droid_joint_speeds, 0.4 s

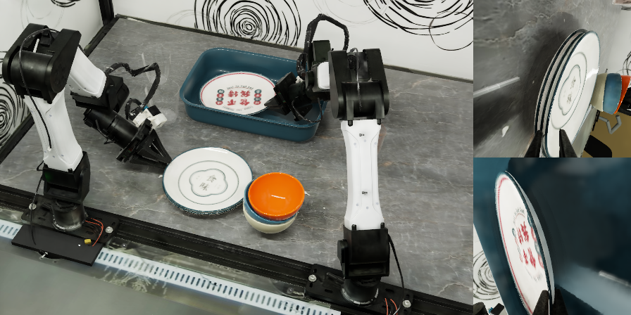R joints 23 130 88 -11 -38 52, 450 0 48, 19 75 -64, -19 -61 -77, 4. L joints 2 86 27 -30 56 -1, 188 173 49, 4 -82 -57, 3 -57 82, 16. Camera -765 -302 1089, 68 22 -70, 31 -95 0

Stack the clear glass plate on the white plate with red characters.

[0.00, 0.00, -0.01, 0.01, 0.00, 0.00, 1.00, 0.00, 0.00, 0.01, 0.00, -0.03, 0.00, 0.82]
